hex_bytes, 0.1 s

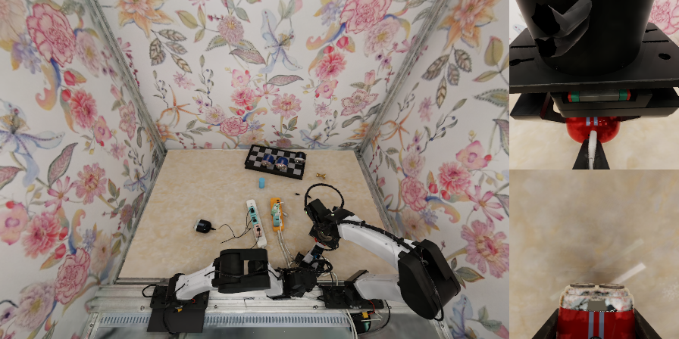R 269 832 340, 17 96 22, 82 -1 -57, 57. L 237 823 297, 57 11 81, 82 2 -58, 5. Camera 890, -1 77 64, 100 1 0

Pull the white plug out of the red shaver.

83280382180080080082680F8017BA800800800FFF
